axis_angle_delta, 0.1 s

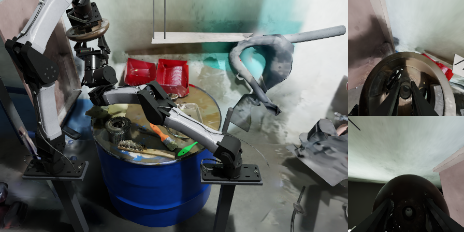R 361 205 363, 73 5 69, 7 99 -14, 68. L 351 217 399, 65 22 -73, 45 -88 14, 24. Camera -614 -133 790, 77 3 -64, 3 -100 0

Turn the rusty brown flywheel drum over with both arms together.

right position: -0.2 0.8 -0.6; rotation: -0.89 0.46 0.01 3.0; gripper: 6.8
left position: 0.4 0.2 0.7; rotation: 0.37 -0.93 0.02 2.3; gripper: 0.0
